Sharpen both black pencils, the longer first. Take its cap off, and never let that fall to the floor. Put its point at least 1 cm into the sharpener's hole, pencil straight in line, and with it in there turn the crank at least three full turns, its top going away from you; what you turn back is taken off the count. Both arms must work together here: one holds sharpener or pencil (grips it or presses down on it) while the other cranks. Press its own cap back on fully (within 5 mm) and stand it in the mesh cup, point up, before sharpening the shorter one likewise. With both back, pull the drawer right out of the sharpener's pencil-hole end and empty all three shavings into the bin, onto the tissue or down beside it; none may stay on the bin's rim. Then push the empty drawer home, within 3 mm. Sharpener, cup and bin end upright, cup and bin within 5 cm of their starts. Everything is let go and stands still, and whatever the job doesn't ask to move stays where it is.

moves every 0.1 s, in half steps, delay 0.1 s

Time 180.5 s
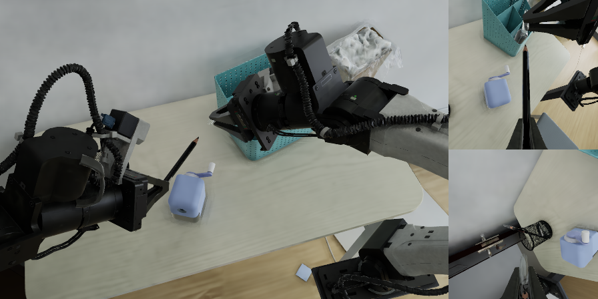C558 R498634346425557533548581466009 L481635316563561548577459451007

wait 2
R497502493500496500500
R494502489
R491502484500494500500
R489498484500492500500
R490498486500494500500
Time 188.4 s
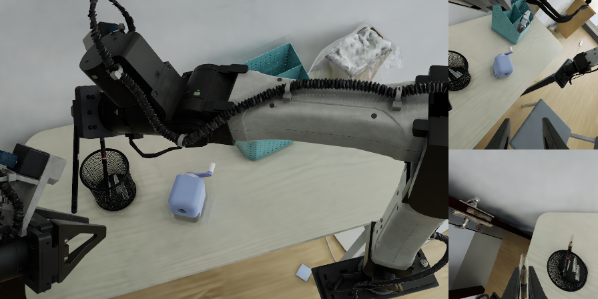C558 R448619339424550541564556552009 L461622295563561548577459451034

R460492499554472482500
R458490498554472482500
R456492498556470482500
R454492498556470482500
R453494500554470484500
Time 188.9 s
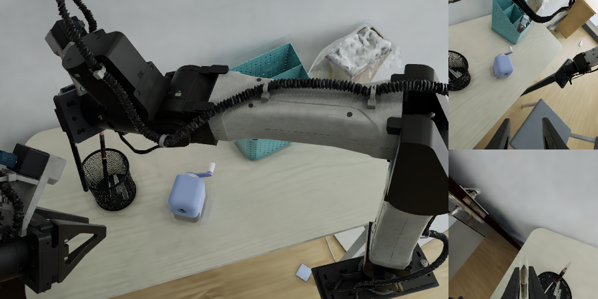C558 R441617342423545544560529575009 L461622295563561548577459451034

R464496495541478487500
R467496494536480490500
R467496494532482490500
R465496493530482491500
R471500491524484492500
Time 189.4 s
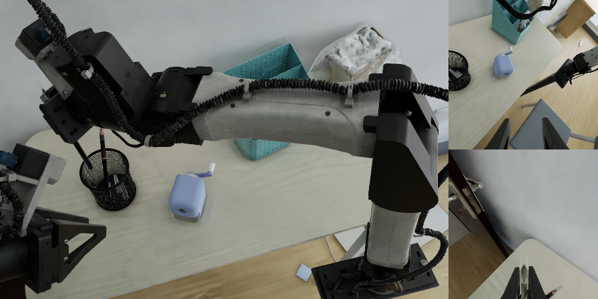C558 R436616344421541545552506585009 L461622295563561548577459451034

R478510488520486493500
R480514488515488495500
R480520488513490496500
R482526489509490496500
R484526487507492497500
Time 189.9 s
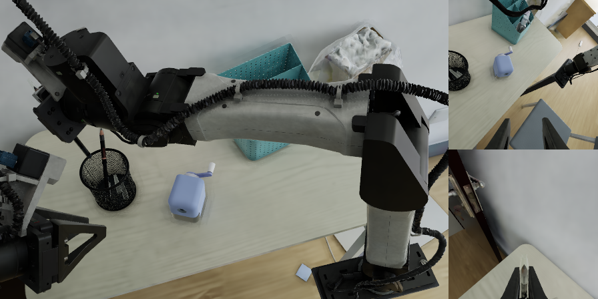C558 R434615344420538546548497587009 L461622295563561548577459451034

R488528486505492497500
R490528486503494494500
R493534484501494494500
R493536484499494492500
R493536484499494492500
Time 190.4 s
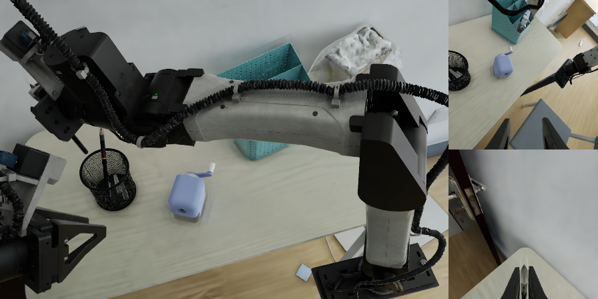C558 R433614345419536546548495588009 L461622295563561548577459451034

R493534484499494494500
R495526485499494494500
R498514489
R497500495
R498498498
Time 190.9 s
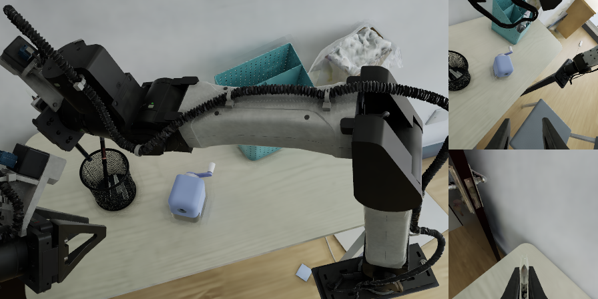C558 R432619343420539545546493589009 L461622295563561548577459451034

hold
R505514495499500506500
R512528490500500510500
R516542489500500512500
R514526488501500518500
R505500493504500523500
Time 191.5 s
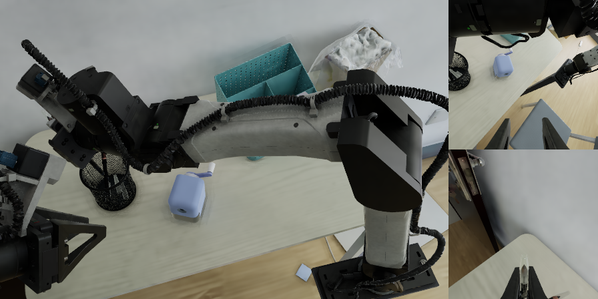C558 R434630342421542544545492589009 L461622295563561548577459451034

R500494498504502523500
R496498499502502521500
R496512499503502517500
R496524501502502513500
R496536501500502510500
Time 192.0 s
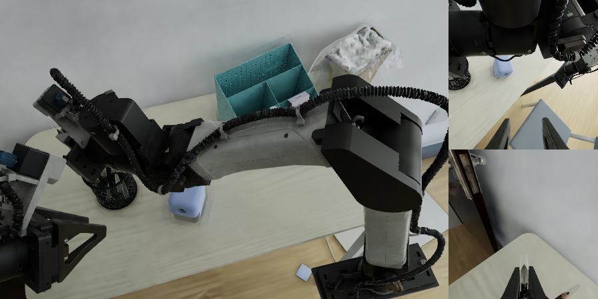C558 R435638341418536544545494589009 L462622295563560548577459451034

R496534501499502508500
R496526501499502508500
R496508501499502506500
R498508502
hold
